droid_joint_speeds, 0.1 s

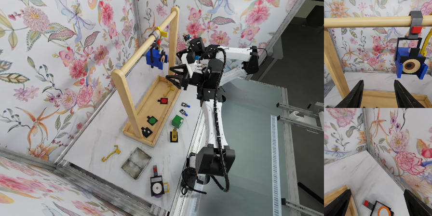R joints 3 53 47 -23 35 16, 302 -386 271, 74 -54 -40, -57 -82 4, 93. L joints -73 75 77 -1 -76 1, 241 55 457, 100 5 2, 5 -100 0, 55. Camera 92 508 883, 22 -52 -83, -92 -38 -1

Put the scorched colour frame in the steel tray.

[0.00, 0.00, 0.00, 0.00, 0.00, 0.00, 0.00, -0.09, 0.52, 0.79, -0.47, 0.05, -0.20, 0.46]
